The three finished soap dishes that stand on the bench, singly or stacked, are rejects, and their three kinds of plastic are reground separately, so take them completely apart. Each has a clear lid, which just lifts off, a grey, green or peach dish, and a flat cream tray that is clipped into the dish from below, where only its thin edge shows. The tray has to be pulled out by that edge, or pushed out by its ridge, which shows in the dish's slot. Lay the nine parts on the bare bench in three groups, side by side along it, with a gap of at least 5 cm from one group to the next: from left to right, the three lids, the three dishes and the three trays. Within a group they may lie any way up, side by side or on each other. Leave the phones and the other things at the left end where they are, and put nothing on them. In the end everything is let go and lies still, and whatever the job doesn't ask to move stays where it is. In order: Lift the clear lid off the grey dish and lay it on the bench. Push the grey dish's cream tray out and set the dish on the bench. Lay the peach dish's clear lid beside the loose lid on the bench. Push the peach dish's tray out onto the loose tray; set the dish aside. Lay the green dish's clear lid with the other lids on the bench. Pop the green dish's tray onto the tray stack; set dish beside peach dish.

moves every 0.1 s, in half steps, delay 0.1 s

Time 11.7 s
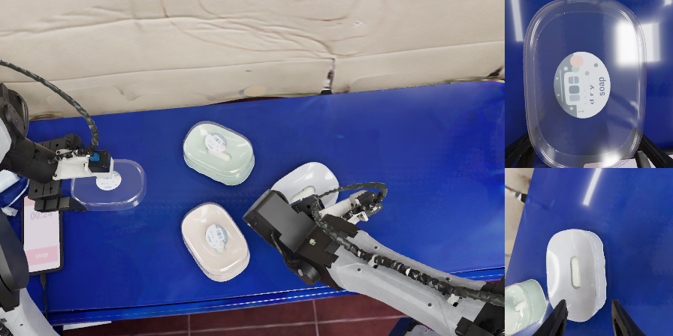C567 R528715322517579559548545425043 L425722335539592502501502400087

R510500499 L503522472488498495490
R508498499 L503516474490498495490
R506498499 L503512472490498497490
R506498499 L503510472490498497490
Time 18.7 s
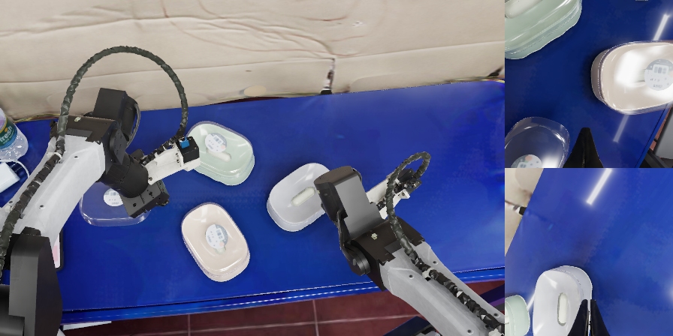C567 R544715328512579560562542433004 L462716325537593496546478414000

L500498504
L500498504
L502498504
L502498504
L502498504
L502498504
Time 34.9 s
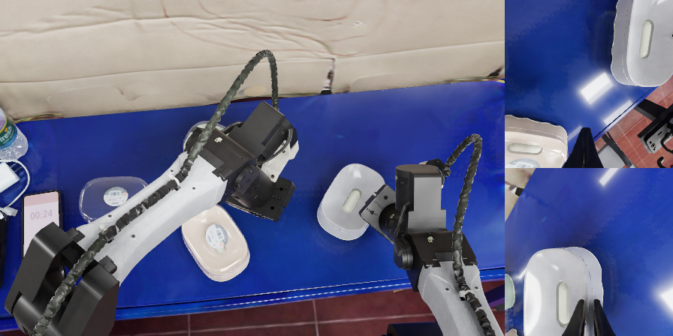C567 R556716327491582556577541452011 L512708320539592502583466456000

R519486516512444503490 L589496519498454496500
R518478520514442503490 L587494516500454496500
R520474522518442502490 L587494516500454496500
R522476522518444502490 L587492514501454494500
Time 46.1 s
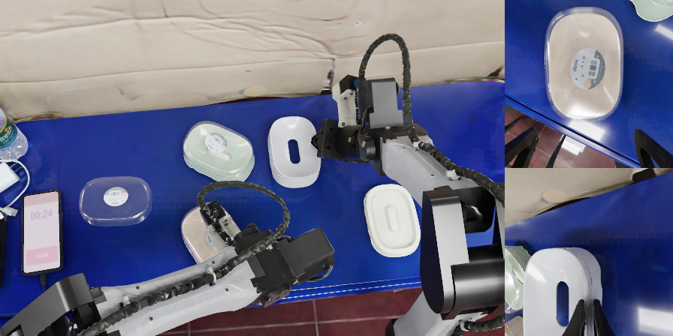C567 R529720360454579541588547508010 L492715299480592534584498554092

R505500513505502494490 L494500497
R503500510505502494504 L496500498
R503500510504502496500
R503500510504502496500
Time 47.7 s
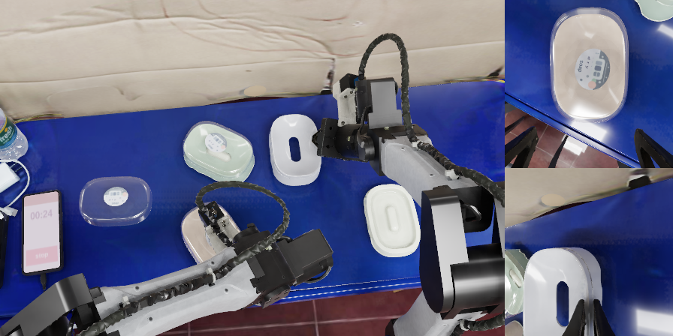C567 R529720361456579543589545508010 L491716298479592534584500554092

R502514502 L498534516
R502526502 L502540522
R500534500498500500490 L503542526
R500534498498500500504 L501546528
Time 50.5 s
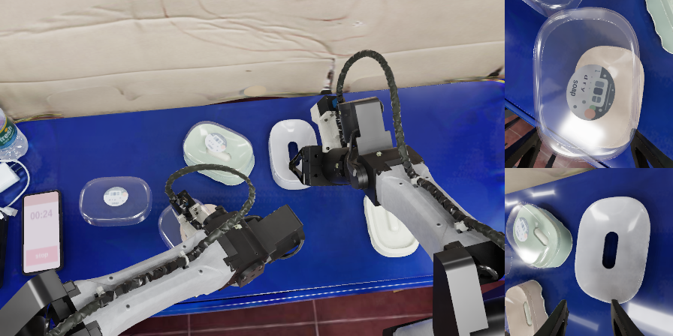C567 R520714343451580535587544523042 L481715303475592531577500563084

R462476438502480502500 L458502496500474498490
R466480438500480502500 L456502494500472498490
R464484432498480502500 L452504493500470498490
R458482420498476502500 L442506492500466498490
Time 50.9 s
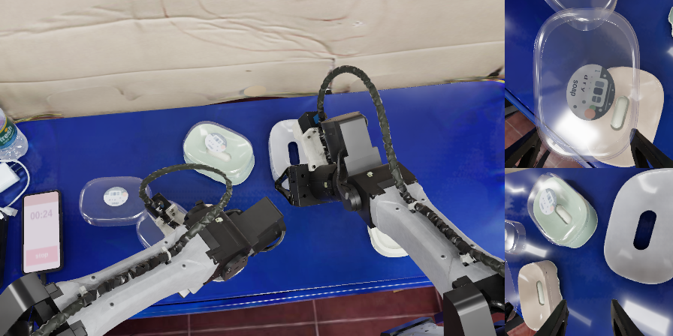C567 R514711334447579530584544533042 L473715303470592527568500573084

R450482415500474502500 L433506491500460498490
R452486419498478502500 L429506491500458498490
R462492436498484502500 L442504492498464498490
R466510461498490500500 L438508492498462498490
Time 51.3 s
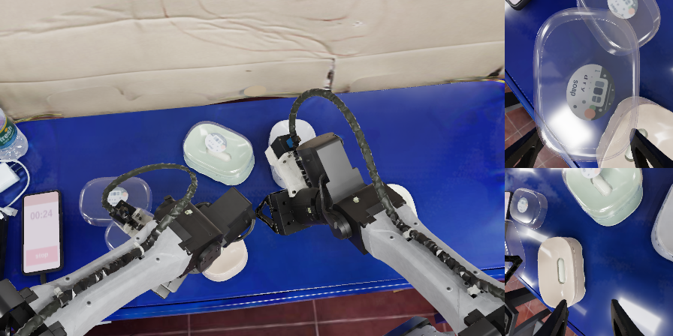C567 R504710319442579520576545546042 L460716302465591521550499587084

R470522481498496500500 L438510492498462498490
R473524493 L445512491498466498490
R478524504 L459520492498472496490
R483518512 L473526493498478496490
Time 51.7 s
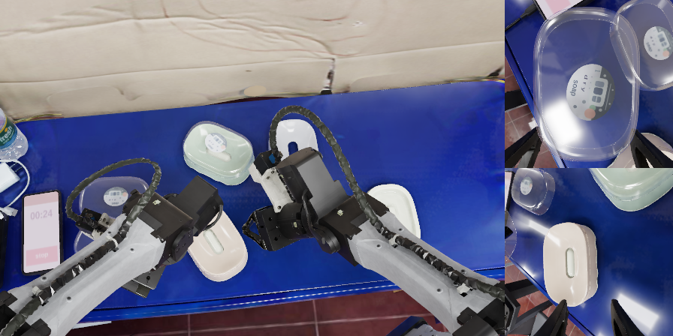C567 R500714316442580517576545548042 L451717302461591515536500593084

R482512516 L478530496500480496490
R485510515 L488526503503484494490
R489504511 L499520506503488492490
R493500507 L505520507503492492490
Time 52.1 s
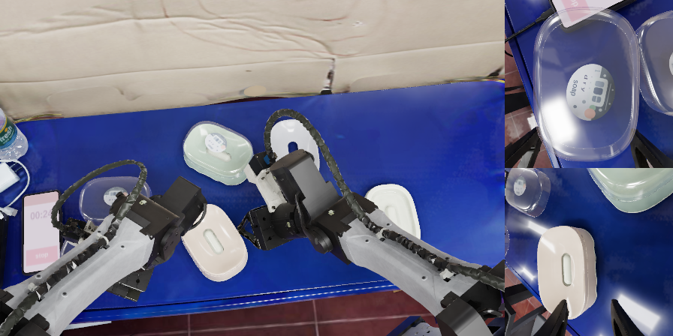C567 R498717317442580517576545547042 L445720300459591510527502596084

R496496504 L509522507503496494490
R496498504 L510526505501496494490
R498498502 L512528505501496494490
L512530505501496494490
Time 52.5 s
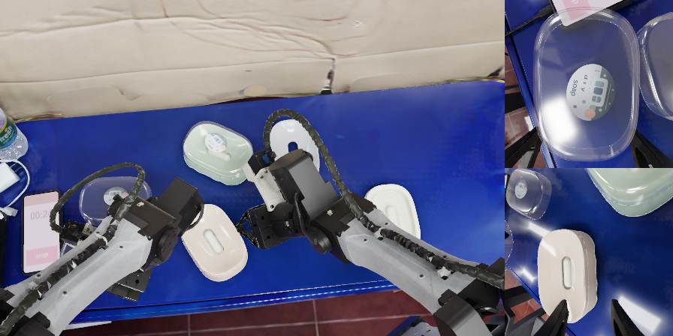C567 R498717318441579518576545547042 L445721300460591511526500596084

L510530503
L510524503
L510518505
L510514505
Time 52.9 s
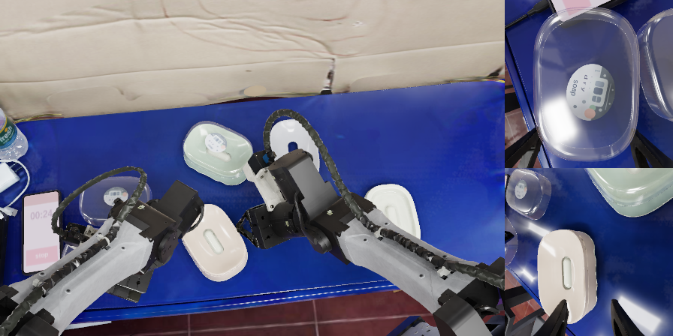C567 R498717318441579518576545547042 L445724300460591512526499596084

L510514503
L510514501
L508514501
L508514501
L508514501
L508514501
L508514501
L508512501
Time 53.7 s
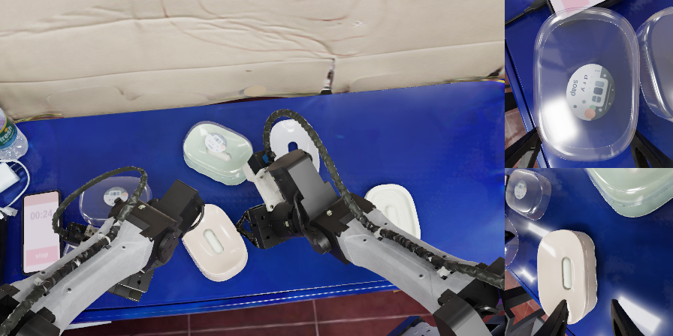C567 R497717318442579519576545547042 L445724301461591512526499597084

L506508501
L504504500
hold
hold
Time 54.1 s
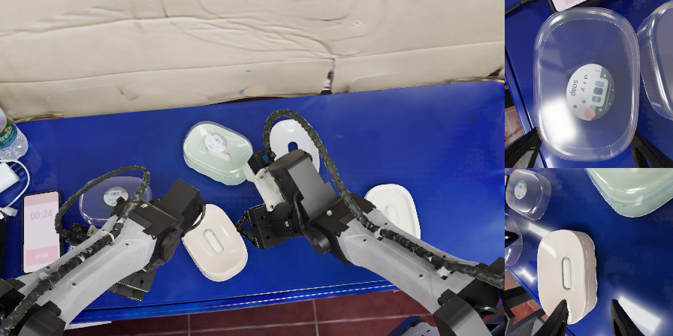C567 R497717318442579519576545547042 L446725301462592511525499597084

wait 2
R487508505502494500500 L500510500
R475516508502492500500 L500520500
R467526511502490500500 L500524500
R460528516502488500500 L500524500
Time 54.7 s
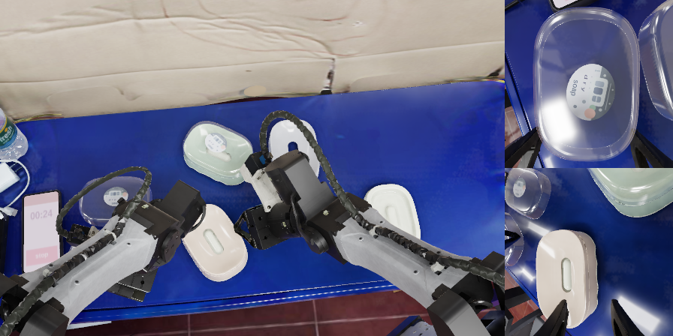C567 R496719318442580517575545548042 L446727300462592510525500597084

R459522524504490502500 L502514504
R457520528506492505500 L502506504
R464518523505494507500 L504502504502500500514
R470516519506496505500 L502500502500500500510
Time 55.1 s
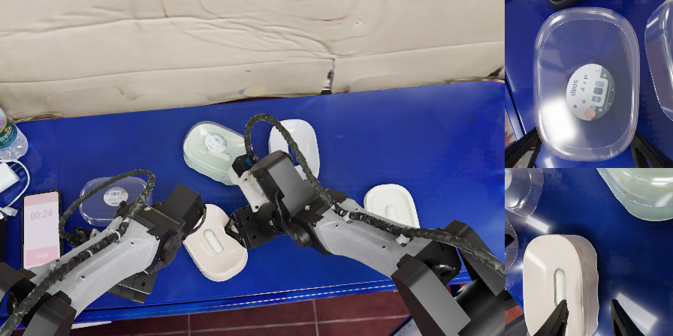C567 R492725320443581514574544550042 L446730301462592510525500597084

R478504516506498505500 L502500500500500500508
R483498512506498505500
R489494511504498504465 L504492500
R491496509502500502465 L508484501
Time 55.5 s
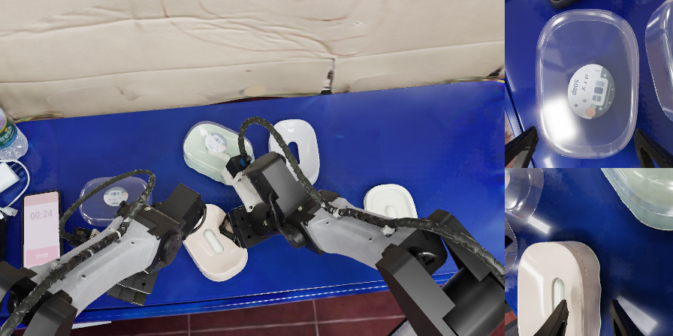C567 R489727321441579515573545552034 L446730301462592510524500597092

R495498508502500500482 L510476499
R504508500 L512470499
R504508500 L514466499
R504510500 L514466497
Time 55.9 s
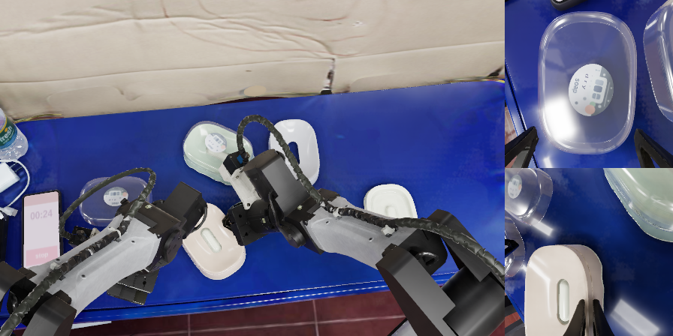C567 R488725322439577516571546553009 L446728301461592509523500597092

R504504500 L512466497
R504500500 L513466495
R504496500 L514466497
R504494500 L518466498502504498500
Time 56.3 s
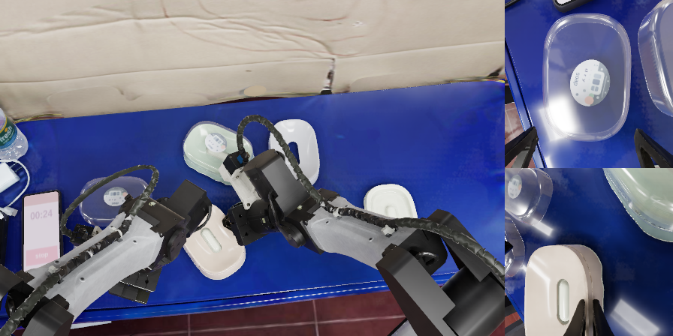C567 R488725322439578516572546553009 L448726301461592509523500597092

R504490500 L518466498
R504486500 L516468498502506498500
R504482500 L516468498
R502480500 L516468498
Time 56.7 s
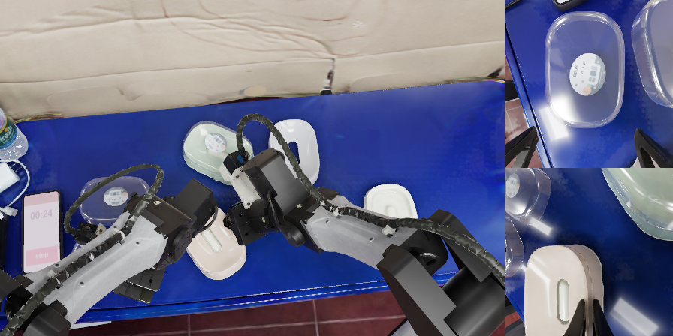C567 R488725321440579516572545552009 L450723301461592510525500597092

R504454502 L518466498
R504432504 L518466498502504498500
R531430509502506502500 L516468498
R559444512502510502500 L515468495
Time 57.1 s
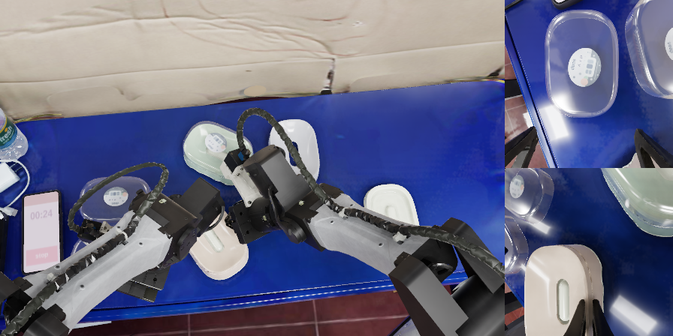C567 R489720321441579516573544552009 L452720301462592511526499597092

R584468508498514500500 L515470495502504498500
R592490501494512497500 L540468502505514494477
R593500491492510497500 L564468508507522493477
R591498491494508499500 L583466516509530489487
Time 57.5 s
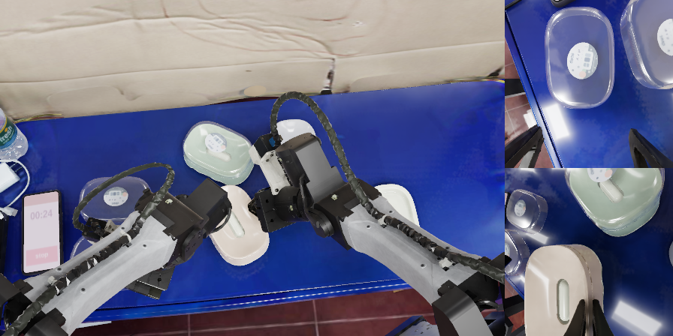C567 R501714325443578524578544545009 L456718301463592513529498596076

R563496488 L565474512507524493500
R561494490498502502500 L563482512503524494475
R565494490496504504500 L571484515503528494476
R581496492496508504500 L587480518505532490488
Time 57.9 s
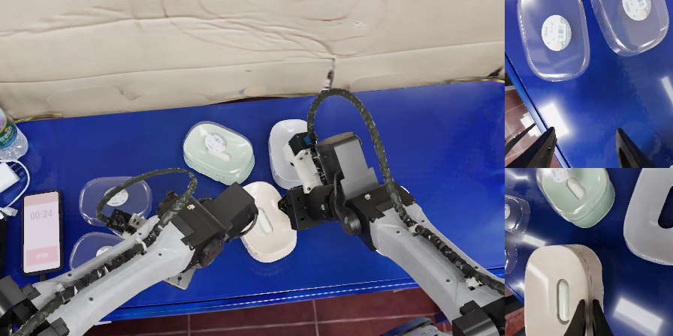C567 R514713326445579527581543539009 L466715303469593521540493591052

R563494490496504504500 L571482515505528490500
R557494487496502504500 L573482517505528490475
R562496486496502504500 L576484519505530490475
R577494489498506504500 L592480523507534489487
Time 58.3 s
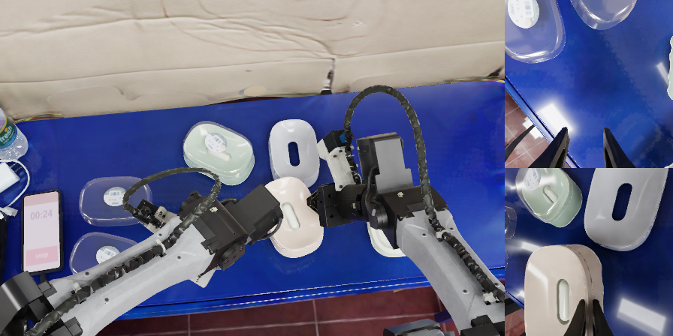C567 R526713327448579531584543532009 L477713305475593526551489586028

R557494487 L577484517505530488500
R554494485497500506500 L579482518505530488478
R555492487497500506500 L582482520505532488478
R573488493497504506500 L596478523505536486494
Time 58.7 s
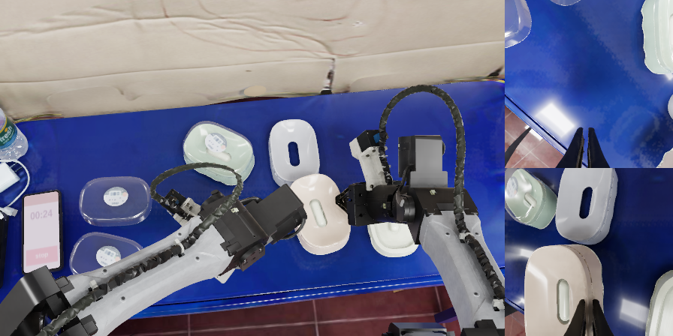C567 R539713328451580535587543525009 L487712308483594531561485578003

R553486495499500506500 L581482518505532486500
R549484497499500508500 L581480516505532486500
R555484497499500508500 L585480516505534486500
R570484501499506508500 L603476520506538484500
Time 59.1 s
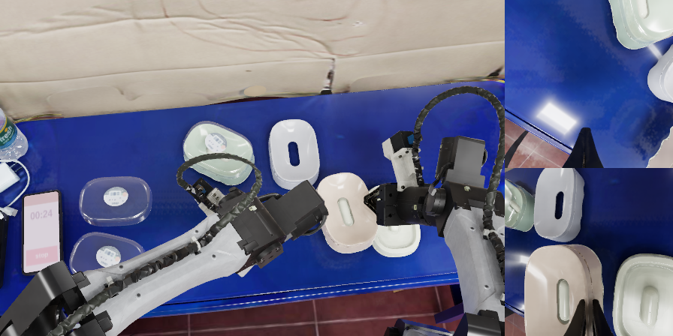C567 R551712328454580538589542519009 L498710310492594534570481569000

R548484501501502508500 L583480516505532486500
R540486500501500508500 L585480516503532486500
R540486498501500510500 L589478517503536486500
R554486501501504510500 L605476520504540484500
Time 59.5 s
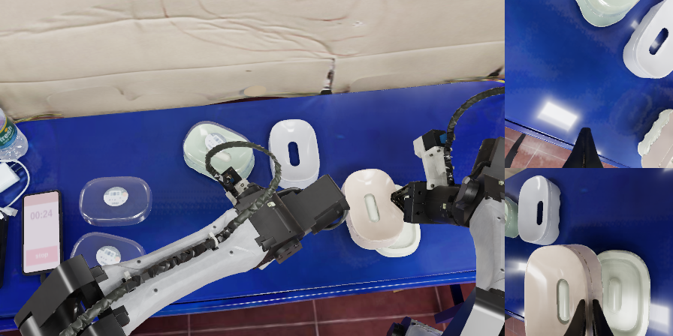C567 R562712329456580541590542514009 L509709313502594535577477559000

R554494503501504508500 L611476519504542482500
R542500502501502508500 L611474517504544482500
R534506501501502510500 L611474515504544482500
R518512500501500510500 L613472515502544482500
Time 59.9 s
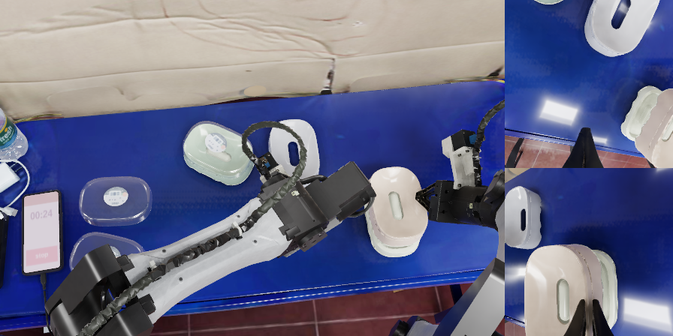C567 R573713330459581543591542508009 L522707316513593533584472546000

R504516502503498508500 L613474513502544482500
R494520503505496509500 L609474513502544482500
R490514501505496509500 L606480508500544484500
R488510499503496510500 L604484508499544486500
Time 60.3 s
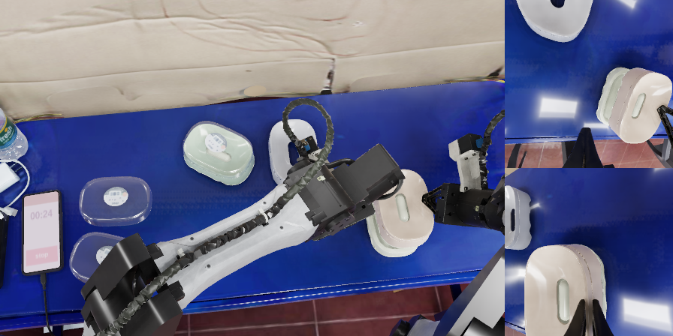C567 R576716330460581543591541508009 L537705320526592529588465531000

R488500499501498510500 L596488505499540486500
R488498497501498512500 L578504500499534490500
R486498495501498512500 L561512496499526494500
R486498495501498512500 L551516497501520494500
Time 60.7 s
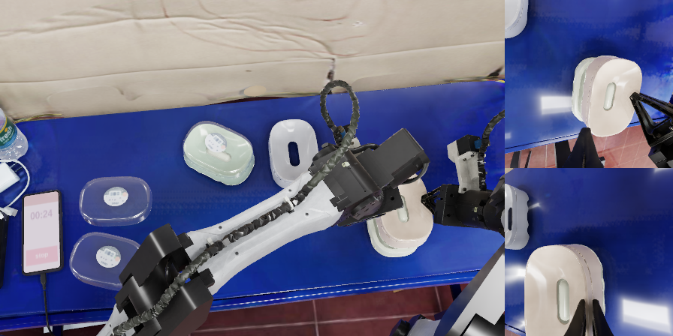C567 R576717330460580544591541508008 L550705323535591523590460518000

R486498495501498512500 L544512498503518494500
R486498495499498512500 L535502495503514494500
R486498495499498512500 L534498499505512492500
R486498495499498512500 L532496499505510492500
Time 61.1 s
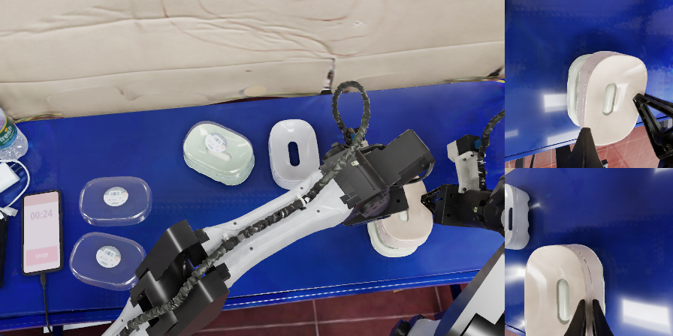C567 R576717331459580544591541509008 L553709323536591520591461515000

R488498495501498512500 L534500499505508492500
R488498495501498510500 L536504501507508493500
R490498497501500510500 L536504501507508493500
R490498497499500508500 L536500503507508491500
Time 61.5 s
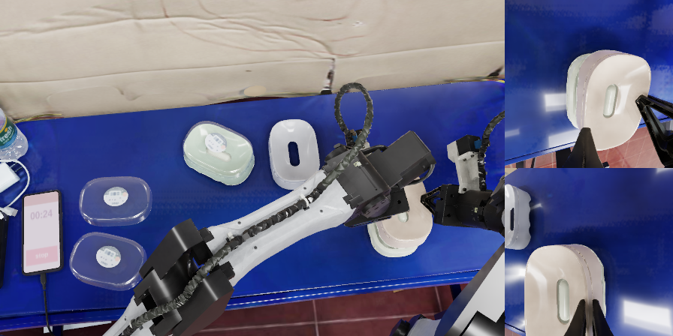C567 R575717331458580544590542509008 L554712323535592519591462515000

R490498497499500508500 L534494503507508491500
R490498495499500508500 L532490503507508491500
R490498495499500508500 L530488503507508491500
R490498497499500508500 L530486503507506491500
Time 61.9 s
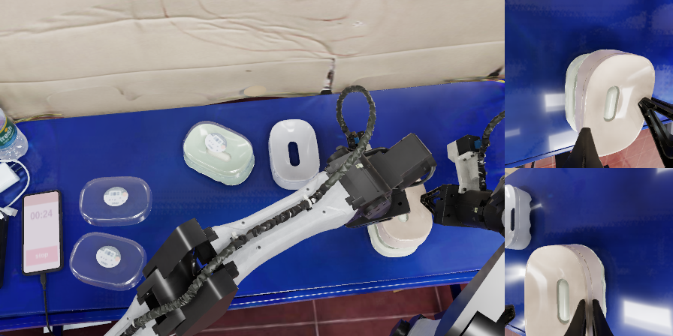C567 R575717331458579544590542509008 L554713323535592519591462514000

R490498497499500508500 L528486501507506491500
R490498495499500508500 L528486503507506491500
R490498495499500508500 L528486501507506491500
R490498497499500508500 L526488501507506493500
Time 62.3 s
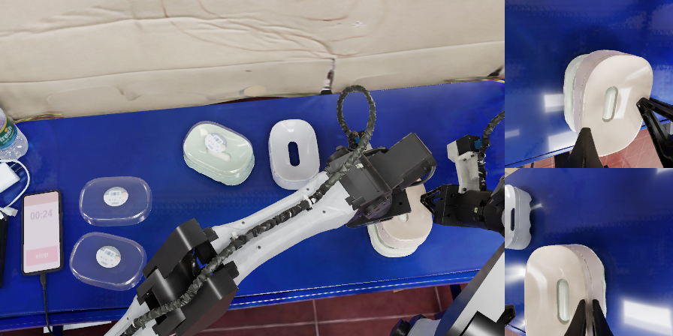C567 R575717331458579544590542509008 L555713323536591519591461514000

R490498495499500508500 L526488501505506492500
R490498497499500508500 L524488500505506492500
R490498497499500508500 L524488500505506492500
R490498497499500508500 L524488498505506492500
R490498495499500508500 L524488498505506492500
R490498495499500508500 L524488500505506492500
R492498495499500508500 L524488500505506492500
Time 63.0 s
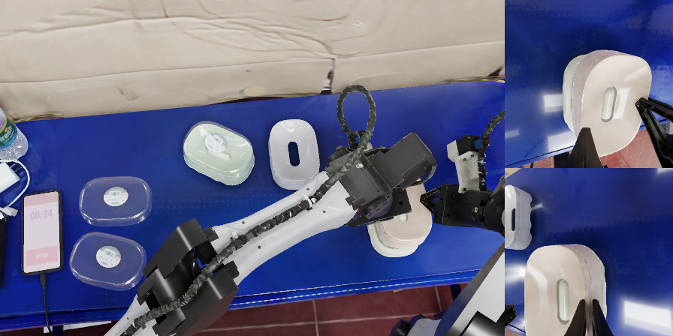C567 R575717331458579544590543509008 L555713323536591519591461514000

R492500495499500506500 L524488500505506492500
R492500495497500506500 L524488500505506492500
R492500495497500506500 L524488500505506492500
R492500495497500506500 L522488500505506494500
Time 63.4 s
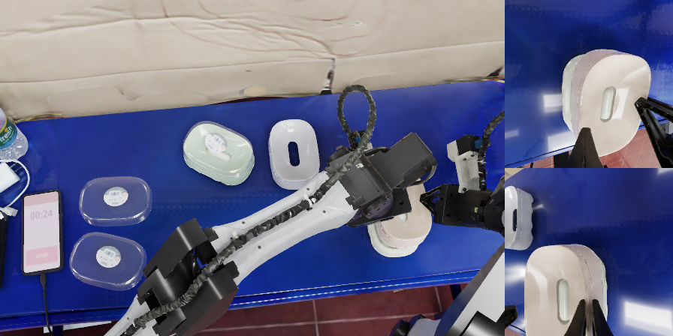C567 R575717331457579544590543510008 L555713323537591519591460514000

R492500495497500506500 L518492500505506494500
R492500495497500506500 L510496499
R492500495497500506500 L504500498
R494500495
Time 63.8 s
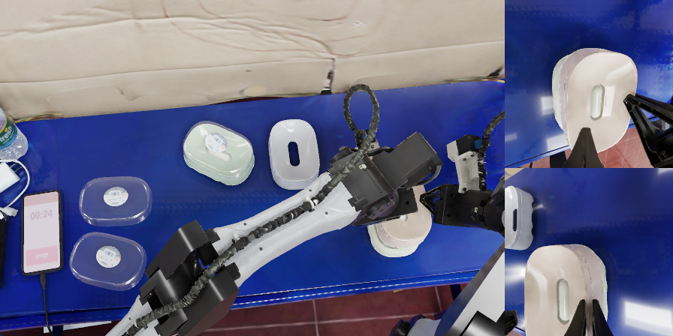C567 R575717331457579544590543510008 L558711324540590520590458511000

R496500496
L498502498
L498504498
L498502498
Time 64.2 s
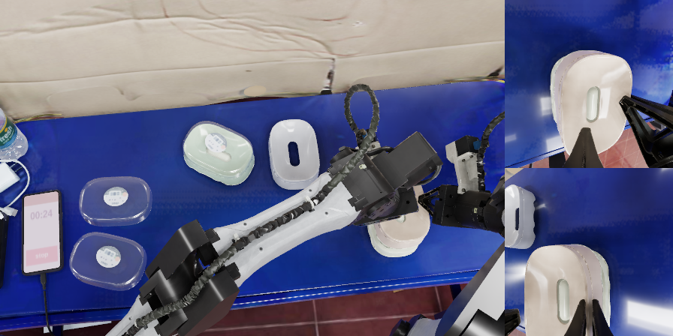C567 R574717330456578543589545509008 L558711324540589520590457511000

L498502498
L508514499
L520526502500498502500
L528540505
L531546507
L523546508
L523538514
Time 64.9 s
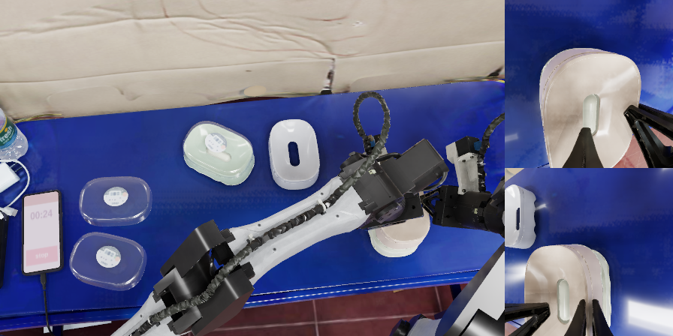C567 R574717330455578543589546509008 L562718324539590519591459510000

L519528516502496498500
L517530514
L509524511
L503510508
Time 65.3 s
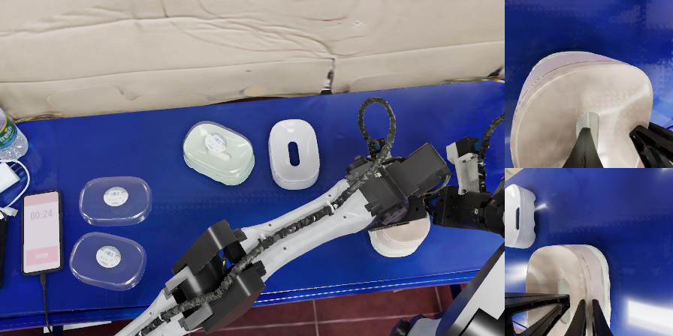C567 R574717330455578543588546509008 L565723325540590519590458509000

L498504504
L498504504
L488482499
L478460496
L465434491
L453408485
R502498504 L455402486
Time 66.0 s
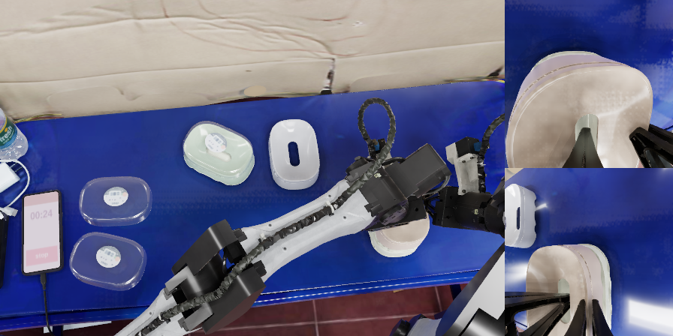C567 R574717330455578543588546509008 L564722324540590519590458510000

R502498504 L440404496504482502524
L423420507505472507524
L427444509505472509516
L421456525507462511525
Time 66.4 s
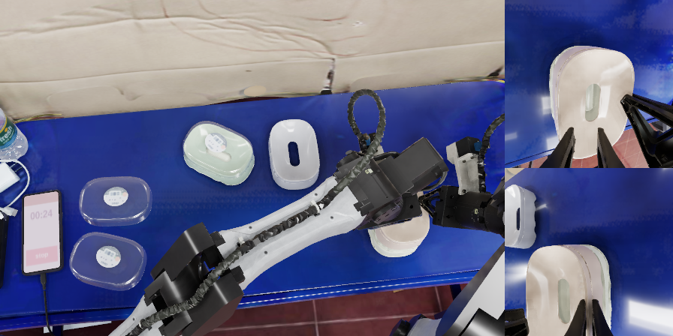C567 R574717330455578543588546509008 L558712322537590521590460513023

L414466538509454513525
L401472545510446517537
L395472548510444517525
R498478500 L393466548510442517534
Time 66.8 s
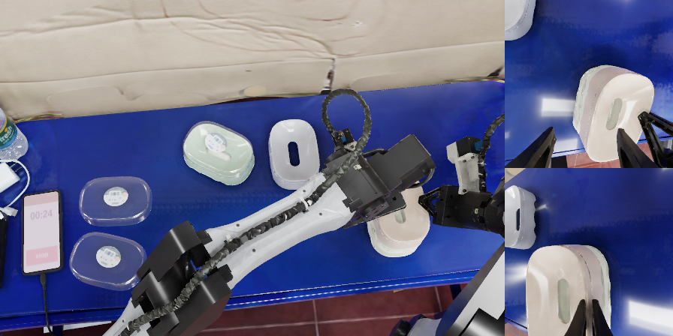C567 R574717330455578544588546509008 L548711326526592528589466529066

R496456500 L389466546510442517522
R467452491 L393466542510444519511
R437462482 L394466538508446519500
R430484473494500503500 L411466530506456517500
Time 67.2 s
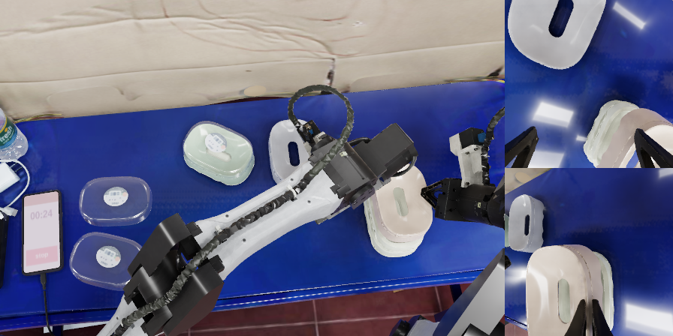C567 R572710332457577546589543512008 L536711332511593535582472549093

R427508467489504505500 L419464528507458515500
R427520467487508505500 L421466529507460515500
R421522468488508503500 L419476526504460517500
R424516477492508499500 L413488526502458520500
